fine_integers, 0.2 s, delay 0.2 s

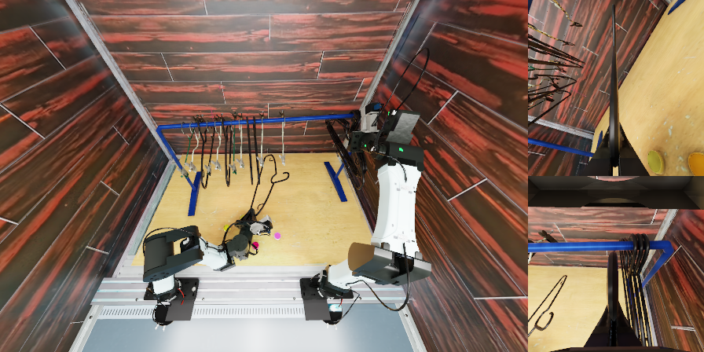R 436 -388 419, 90 5 -44, 6 -100 1, 4. L 278 -7 131, 98 -17 -2, -10 -50 -86, 4. Camera -47 -63 796, 62 0 -79, -1 -100 0
43554,-38798,41861,-26430,-873,-16464,390,27815,-653,13137,-15611,10843,-16920,360

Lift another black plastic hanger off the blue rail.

44208,-38663,41849,-26362,-1006,-16068,15,27816,-656,13126,-15610,10848,-16915,0
